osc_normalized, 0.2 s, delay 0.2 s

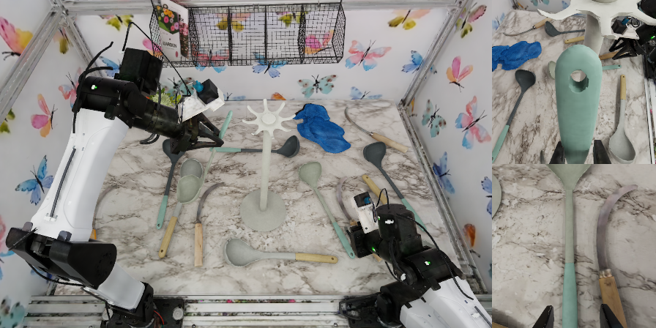R 193 -244 89, 63 20 -75, 31 -95 0, 36. L 290 101 360, 12 -80 -59, -99 -17 2, 19. Camera -106 31 835, 56 1 -83, 0 -100 -2

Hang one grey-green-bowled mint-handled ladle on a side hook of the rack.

[0.000, 0.000, 0.000, 0.000, 0.000, 0.000, 0.23, -0.001, -0.026, -0.010, 0.002, -0.004, -0.004, 1.00]
